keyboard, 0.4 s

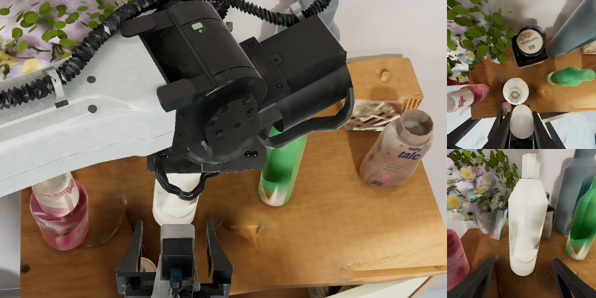R 0 684 301, -3 4 100, 100 0 3, 74. L 20 546 339, -3 88 47, 100 0 7, 25. Camera 759, 7 85 52, 100 -8 0

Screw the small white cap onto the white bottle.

L> x15
